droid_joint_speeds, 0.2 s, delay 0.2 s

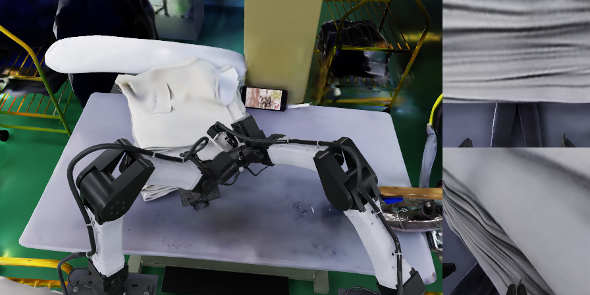R joints 43 138 102 -12 -32 2, 376 132 50, 6 78 -62, 82 -39 -42, 0. L joints -43 104 56 -29 -28 -63, 303 164 26, 47 21 -86, 39 -92 -1, 62. Camera -297 34 948, 65 6 -76, 8 -100 -1

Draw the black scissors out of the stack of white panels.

[0.00, 0.00, 0.00, 0.00, 0.00, 0.00, 1.00, 0.00, 0.00, 0.00, 0.01, 0.00, -0.01, 0.33]
